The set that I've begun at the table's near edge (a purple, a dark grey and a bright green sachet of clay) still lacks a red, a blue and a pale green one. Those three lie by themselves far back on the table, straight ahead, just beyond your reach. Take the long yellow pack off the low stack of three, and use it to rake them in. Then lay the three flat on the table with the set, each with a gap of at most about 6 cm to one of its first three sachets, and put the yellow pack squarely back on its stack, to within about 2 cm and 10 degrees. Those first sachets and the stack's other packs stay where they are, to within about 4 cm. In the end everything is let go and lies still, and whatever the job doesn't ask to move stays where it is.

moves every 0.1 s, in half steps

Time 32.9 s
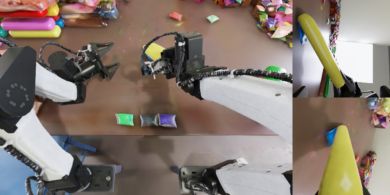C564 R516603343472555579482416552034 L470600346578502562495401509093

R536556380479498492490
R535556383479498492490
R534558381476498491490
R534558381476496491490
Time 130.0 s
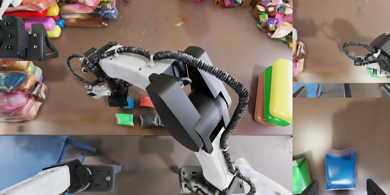C564 R473625308501600499499501600062 L434559308500590544600500500094

R507342492
R515378484
R521416479
R525448478
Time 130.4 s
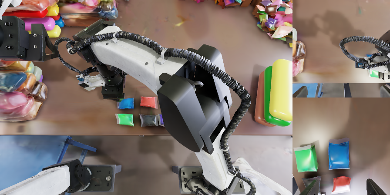C564 R473614309501600499499501600062 L434559308500590544600500500094

R517454484
R511454491
R507454492
R505456496504500505500
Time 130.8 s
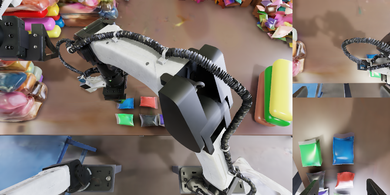C564 R475612307503600497499503600062 L434559308500590544600500500094

R499462498505500506500
R498476501
R498494501
R500508500
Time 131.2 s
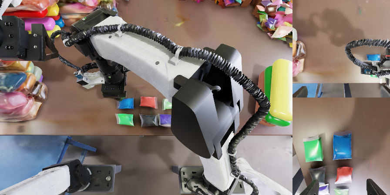C564 R475607307500600500499500600062 L434559308500590544600500500094

R500510500
R500510500
R498510501
R498510501
R500510500
R498510501
R498510501
R498510501
R500508500
R498508501
R500508500
R500508500
R500508500
R498508501
R498506501
R500506500
R500506500
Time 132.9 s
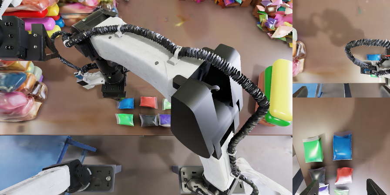C564 R475607307500600499499501600062 L434559308500590544600500500094

hold
hold
hold
hold
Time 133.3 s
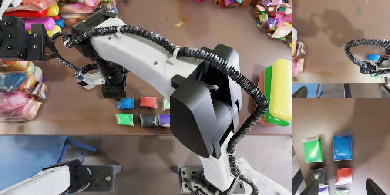C564 R475608307501600499499501600062 L434559308500590544600500500094

hold
hold
hold
hold
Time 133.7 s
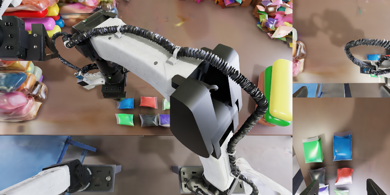C564 R475608307501600499499501600062 L434559308500590544600500500094

hold
hold
hold
hold
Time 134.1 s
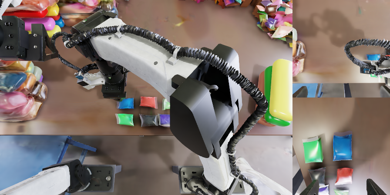C564 R475608307501600499499501600062 L434559308500590544600500500094

hold
hold
hold
hold
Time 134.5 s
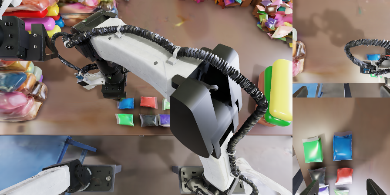C564 R475608307501600499499501600062 L434559308500590544600500500094

done
